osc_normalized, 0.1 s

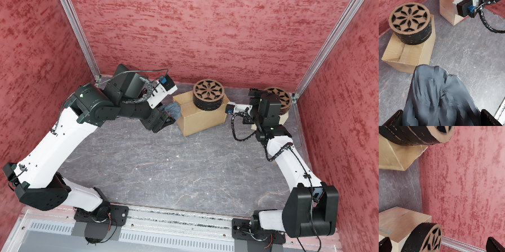R 434 -234 254, 91 14 -39, 39 1 92, 95. L 244 70 371, 46 -55 -69, -76 -65 1, 74. Camera -159 -31 904, 56 3 -83, 10 -99 3

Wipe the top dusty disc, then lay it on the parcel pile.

[0.023, -0.081, -0.009, -0.007, 0.071, -0.043, -0.99, 0.000, 0.000, 0.000, 0.000, 0.000, 0.000, 0.33]
